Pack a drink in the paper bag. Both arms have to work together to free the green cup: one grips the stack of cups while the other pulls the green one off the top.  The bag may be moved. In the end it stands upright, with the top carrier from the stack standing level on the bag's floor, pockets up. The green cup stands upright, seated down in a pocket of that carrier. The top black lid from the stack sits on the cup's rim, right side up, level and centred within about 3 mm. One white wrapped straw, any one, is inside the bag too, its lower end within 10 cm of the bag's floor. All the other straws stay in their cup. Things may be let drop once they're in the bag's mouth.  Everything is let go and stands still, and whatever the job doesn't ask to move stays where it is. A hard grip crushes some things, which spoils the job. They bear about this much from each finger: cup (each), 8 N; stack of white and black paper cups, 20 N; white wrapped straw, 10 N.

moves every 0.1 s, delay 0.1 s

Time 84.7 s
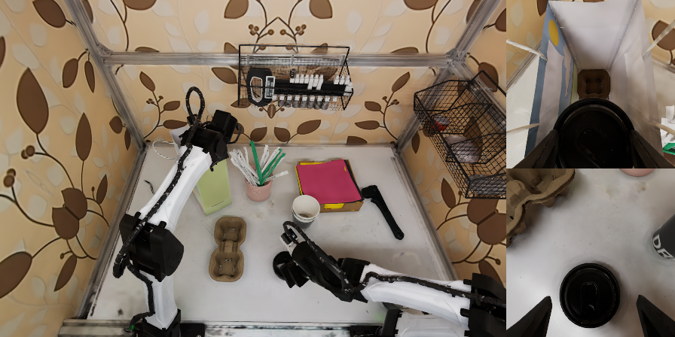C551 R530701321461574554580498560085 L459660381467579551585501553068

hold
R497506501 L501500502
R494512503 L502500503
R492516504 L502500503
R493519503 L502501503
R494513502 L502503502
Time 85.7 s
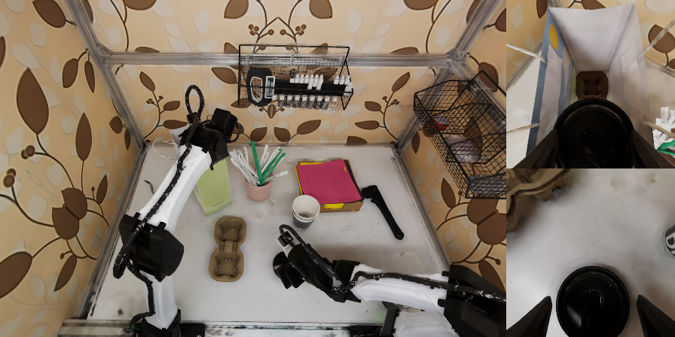C551 R528708322461574554580498560085 L460658382467578553585500553068

R499510500 L501505502
R499510500 L501506502
R499508501 L500507502
R499505501 L501508501
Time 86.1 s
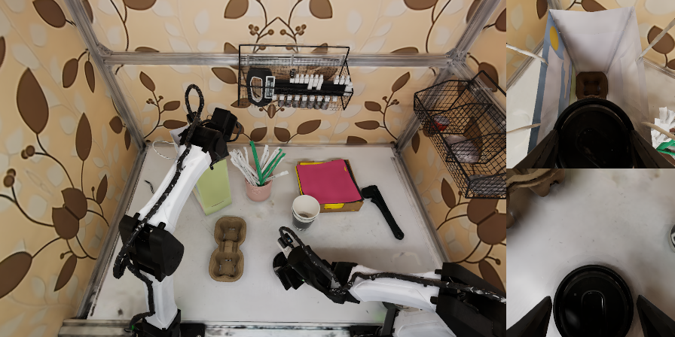C551 R528710322461574554580498560085 L460658382467578553585500553068

R499503501 L500506501
R499503500 L500504500
R500503500 L500503500
R500503500
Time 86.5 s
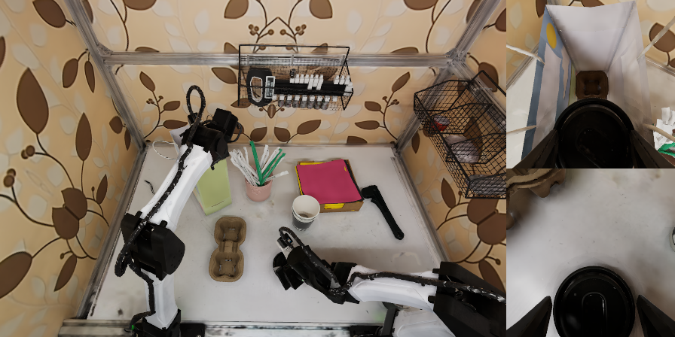C551 R527710322460574554580499560085 L460659382467579552585501553068

R500503500
R500502500
hold
hold
